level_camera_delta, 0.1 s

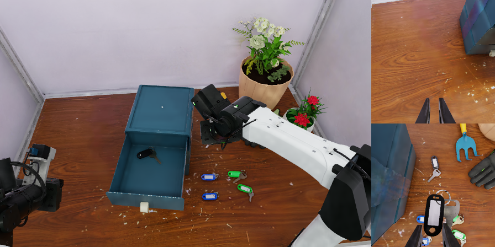R 93 598 467, 0 85 52, 100 -5 8, 22. L -327 586 299, 8 70 71, 99 0 -11, 13. Camera 776, 0 76 65, 100 0 0

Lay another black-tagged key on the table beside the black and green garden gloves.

R508519517505499504478 L500500500500500500499
